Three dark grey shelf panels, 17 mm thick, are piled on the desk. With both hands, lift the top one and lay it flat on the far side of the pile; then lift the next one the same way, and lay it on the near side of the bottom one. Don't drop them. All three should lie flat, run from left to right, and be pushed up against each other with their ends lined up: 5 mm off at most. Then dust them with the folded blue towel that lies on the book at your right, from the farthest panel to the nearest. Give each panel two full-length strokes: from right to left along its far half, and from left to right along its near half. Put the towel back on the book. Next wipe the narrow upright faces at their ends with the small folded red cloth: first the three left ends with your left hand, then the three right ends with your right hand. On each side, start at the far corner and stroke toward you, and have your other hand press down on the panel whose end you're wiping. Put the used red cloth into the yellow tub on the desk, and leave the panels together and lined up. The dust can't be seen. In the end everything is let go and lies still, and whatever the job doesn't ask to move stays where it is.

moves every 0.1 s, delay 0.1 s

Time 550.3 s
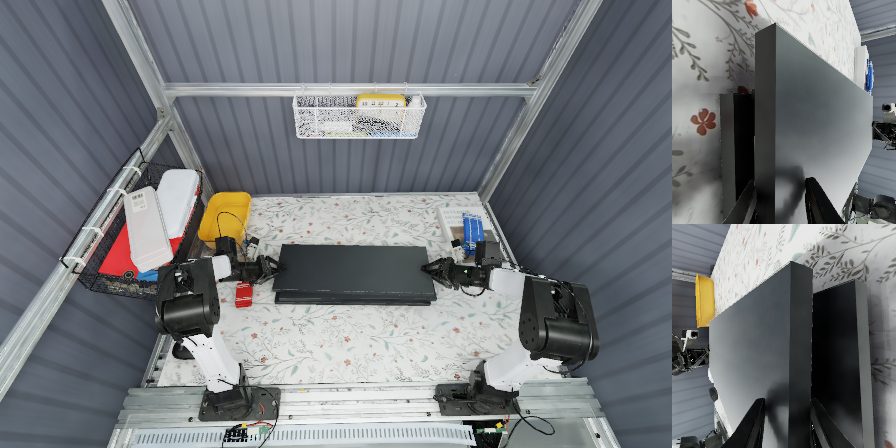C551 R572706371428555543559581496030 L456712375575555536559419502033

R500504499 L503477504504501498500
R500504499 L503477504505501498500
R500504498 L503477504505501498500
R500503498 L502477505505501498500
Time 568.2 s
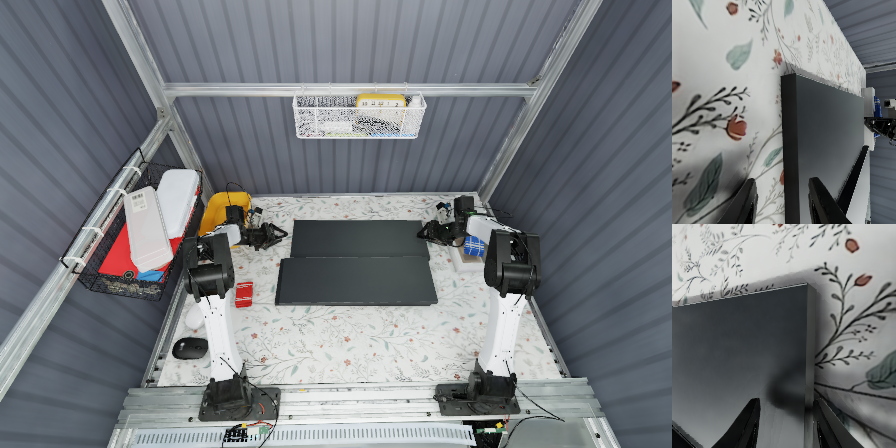C551 R580719414450578538585553502037 L452718413573555541560420499038

R463494490498496504500 L510496495497501499500
R462494489498496505500 L510496494497501499500
R462493488497496505500 L511496494497501499500
R469493487497497505500 L508496494497500499500
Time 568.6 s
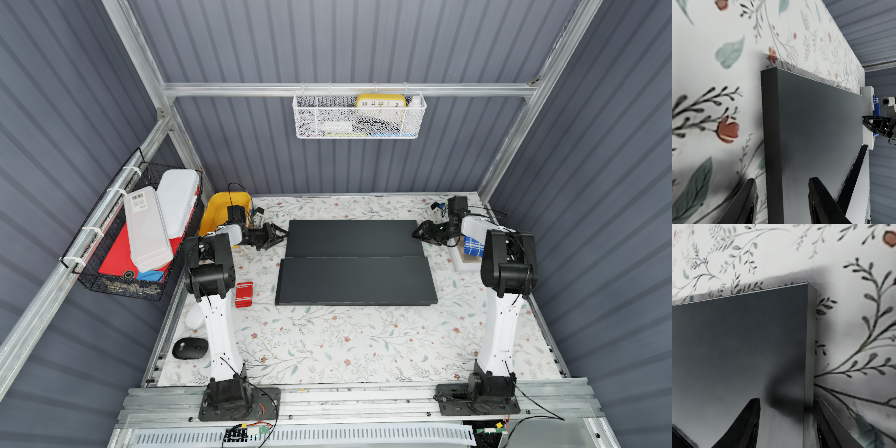C551 R575720415449578538584553503037 L454718413574554541560420498038

R475492488497497505500 L505496494497499499500
R479492488498498505500 L504496494497499499500
R479492488498497504500 L504496493497499499500
R479492487497497504500 L504496493497500499500
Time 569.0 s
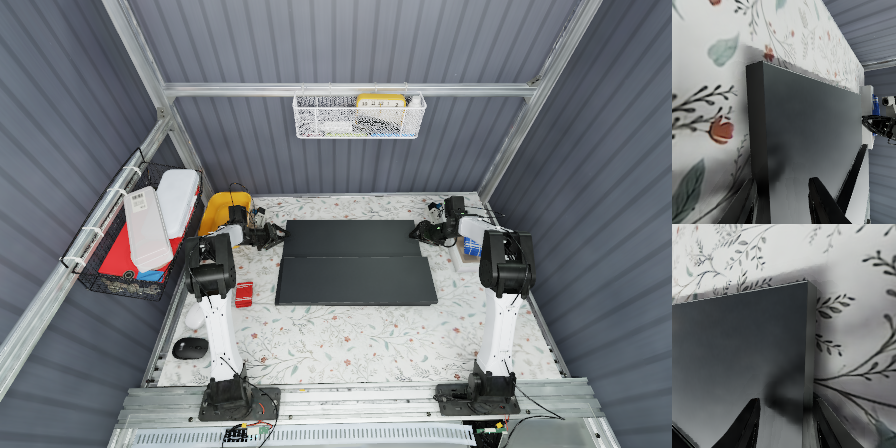C551 R574720414449577538584554503037 L454718413574554541560420498038

R479492487497497504500 L504496493497500499500
R480493487497497504500 L504496493497500499500
R481492489498497504500 L505496493497500499500
R482492491498497504500 L505496494498501498500
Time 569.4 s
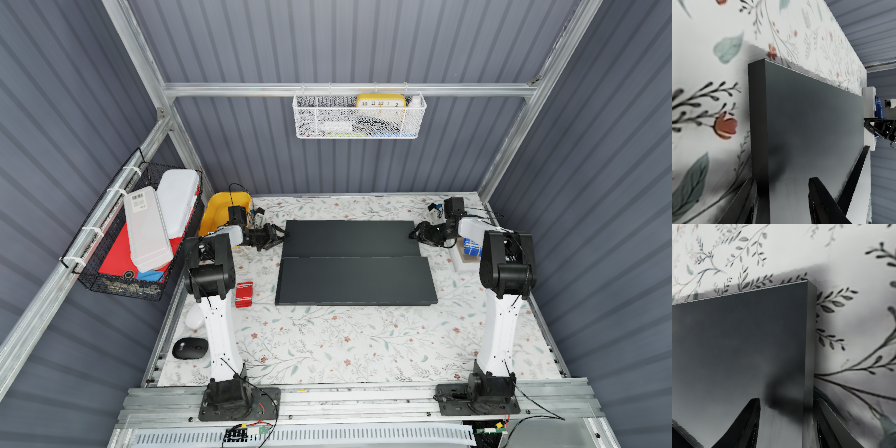C551 R573720413449578537584554502037 L454718412572555541561421499038

R482493490498496504500 L506496496498502498500
R488494491498497503500 L503496497
R493494492498498502500 L499496498500501498500
R493494493498498502500 L500496499
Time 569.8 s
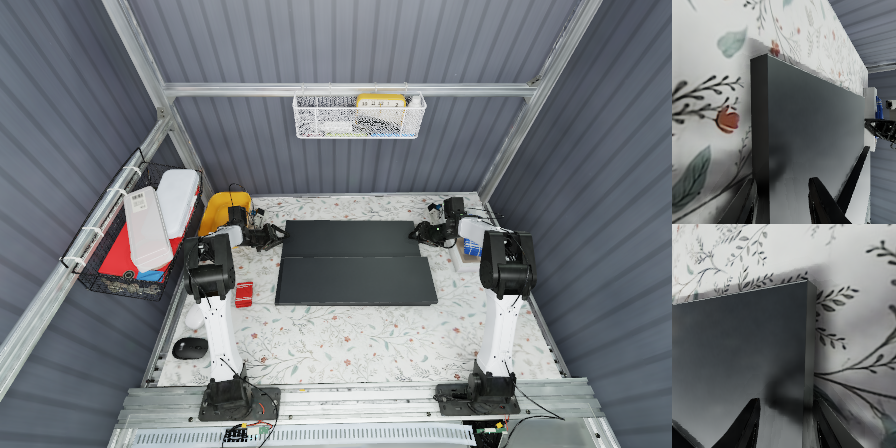C551 R573720413449578538584554502037 L454718412572556541561421501038

R497495494498499501500 L497496499
R501495495 L495496500
R503495495499500500500 L494496500
R503495495 L494497501
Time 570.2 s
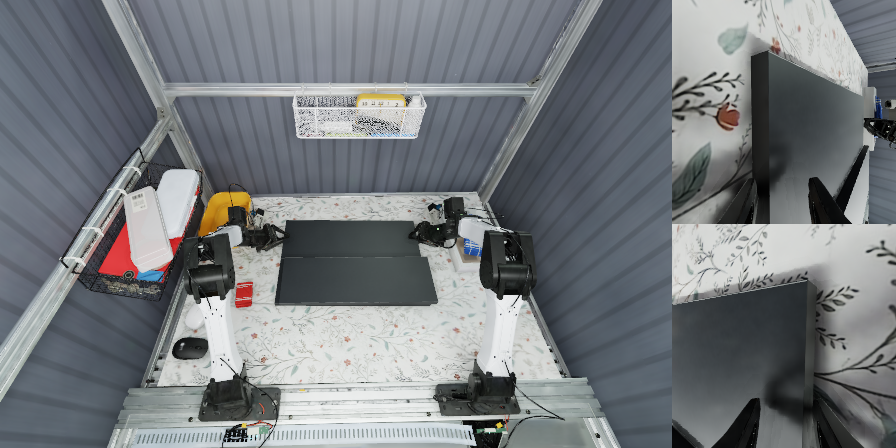C551 R573720413449578538584554502037 L454718411573556540560420501038

R506496496 L493497503502500500500
R509496496499501499500 L491497504
R511497497 L490497505503500501500
R513497497499502498500 L489497505503499501500
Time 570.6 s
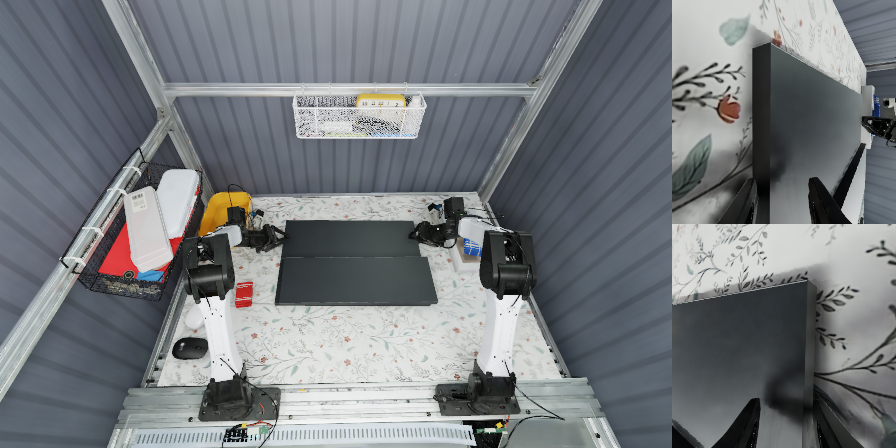C551 R573720413449578537584554502037 L454718410573556539559420503038

R513497497 L489497506503499502500
R513497498499502498500 L489497507504499502500
R513497498499502498500 L490497507504499502500
R513497498500502497500 L490497507504499502500
R513497498500502497500 L490497507504499502500
R513497498500502497500 L492497507504500502500
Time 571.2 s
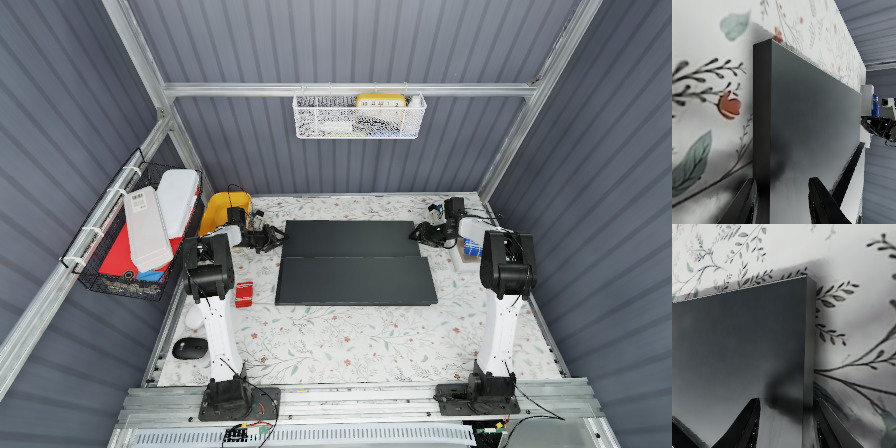C551 R573720413448578536584555502037 L454718410574556538559419503038

R511497499500502497500 L492497507504500502500
R510497501501502497500 L493498507504499502500
R508497503502501497500 L496500505503499501500
R505498503 L498501504
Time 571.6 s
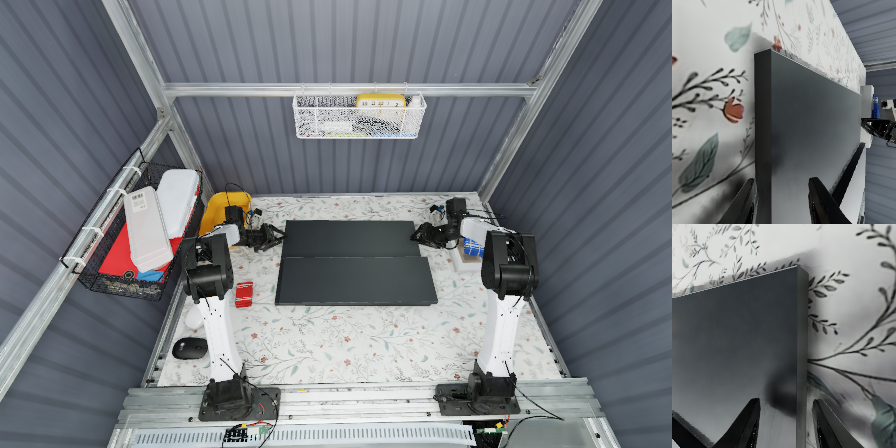C551 R574719411449579535584554500037 L452717410573556539560420502038

R502499503 L499501503
R501500503 L500502502
R501500502 L500502501
R500499502 L500503500
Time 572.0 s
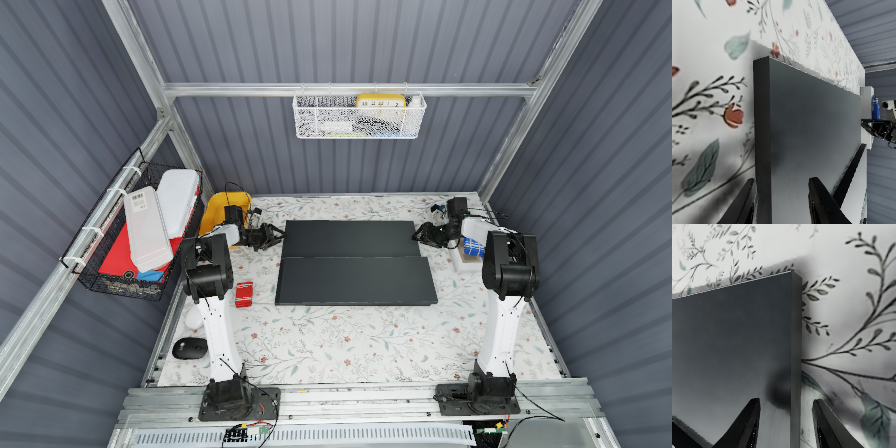C551 R576719411451579536585552500037 L452717411573555541560420500038

R500499502 L500503499
R500499502 L500503498
R499499502 L501503498
R499499502 L501503498
R499499502 L501503498
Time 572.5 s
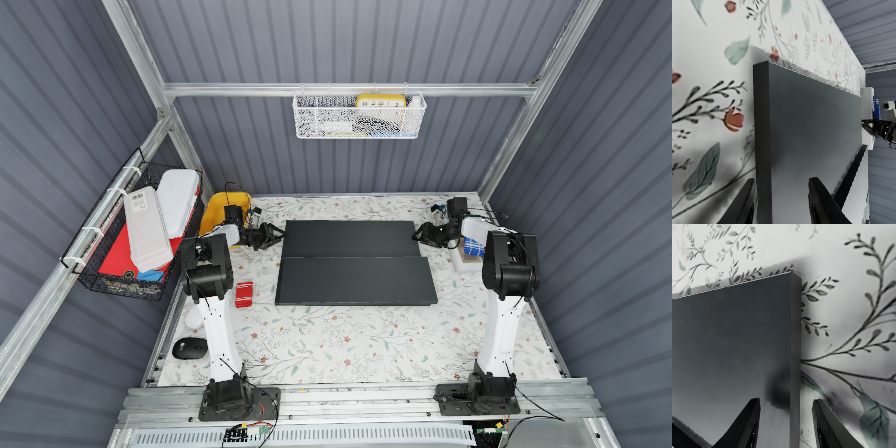C551 R576719412451579536585552501037 L452717412573555541561420499038

L501503498
L501503498
L500502499
hold
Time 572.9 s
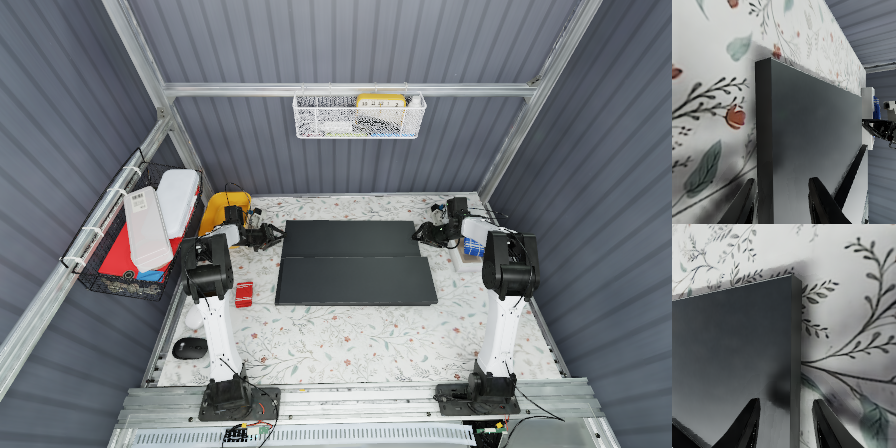C551 R576719412451579537585552501037 L452717411573555541560420500038

hold
R502486500 L499490499
R504472499 L497478498
R505466489499499503500 L497475487
R506464479498498506500 L496471479
R506476465496497509500 L496471472503500501500
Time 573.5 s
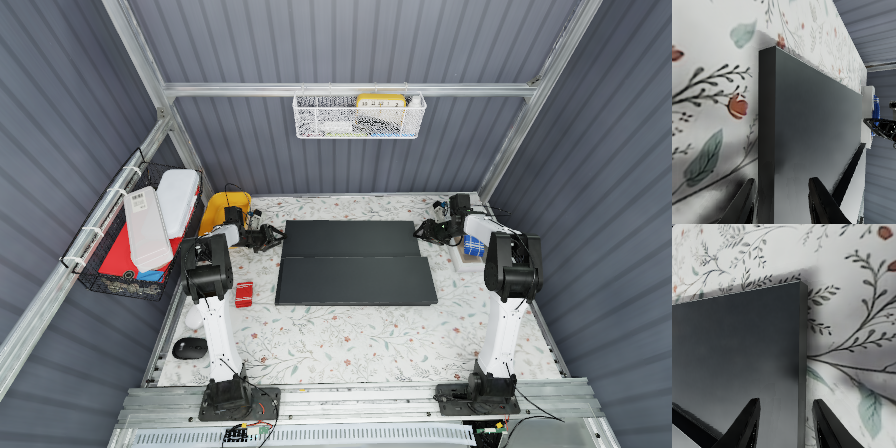C551 R577713411451579538585553501037 L452717409573556539560420504038

R503493454494496511500 L497475469504501501500
R499505447491494512500 L499481468504501501500
R497507448492494513500 L500485468505501501500
R497502451494493513505 L500485469506501501505
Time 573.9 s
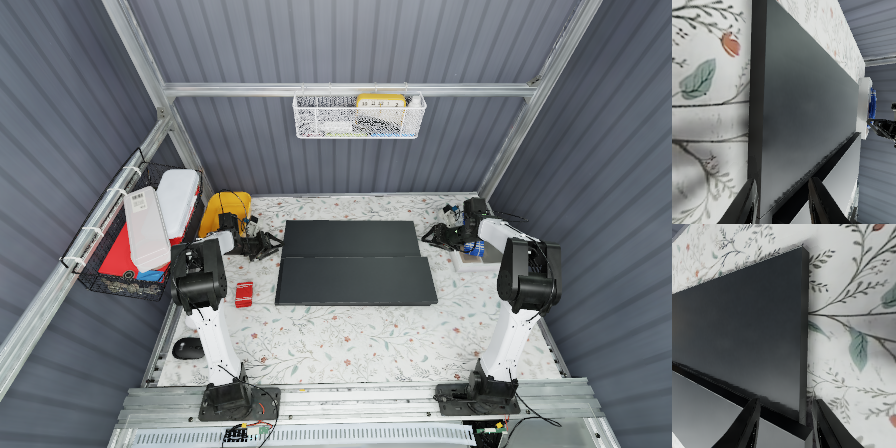C551 R580708400444576534581559500037 L451714397573557538560420506038

R497498451495493513505 L499483472507501501505
R497496452495493513505 L498482473508501501500
R497497451495493514500 L498483473508501501500
R495498464496495511500 L499484483508501501500
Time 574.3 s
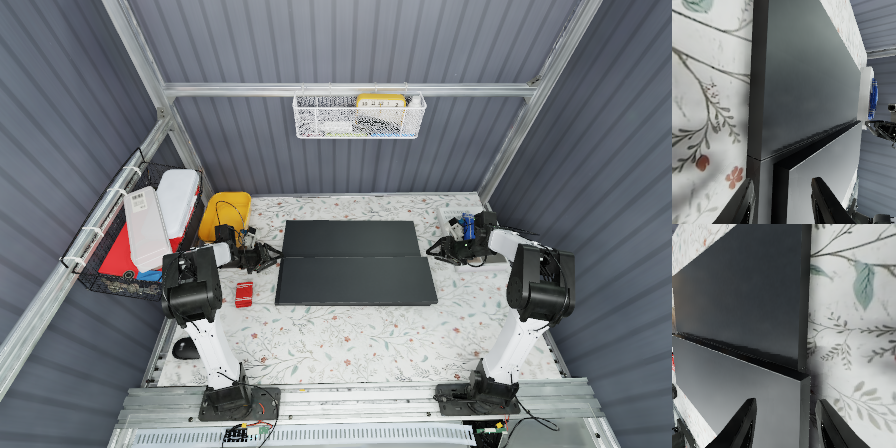C551 R582709387436571530575566502042 L452714386572558538560420507042

R495498465495495511500 L500485485507502501500
R494497467496495511500 L500486487507502501500
R494498465495495511500 L500487483506502500500
R494498472495497509500 L500486489506501500500
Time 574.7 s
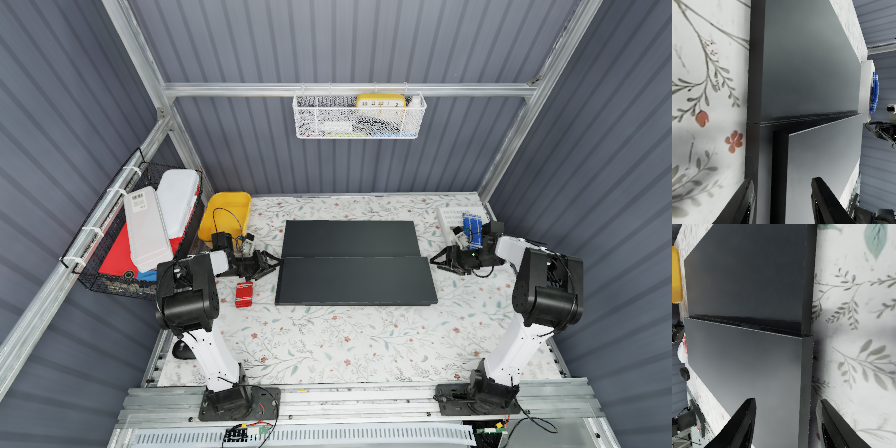C551 R582708378430567526570571503043 L452713379572558539560421507042

R494498476496497509500 L500486492506502500500
R494497478496497508500 L501486493506502500500
R494497477496497508500 L500487492506502500500
R495497478495498508500 L500487491506501500500
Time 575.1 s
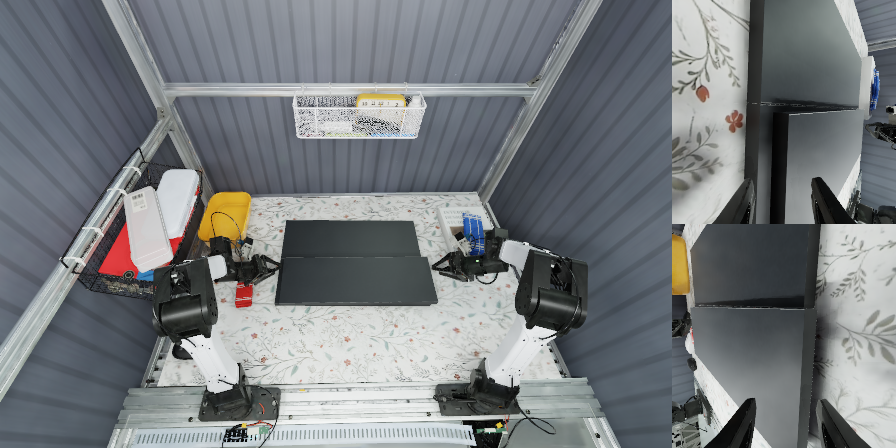C551 R583709373427565524567574504043 L452713375571558539561421506042

R494497479495498508500 L500487493506501499500
R494498480495498508500 L501487494506502499500
R494498480495498508500 L501487495506502499500
R494497481495499507500 L501487495505502499500
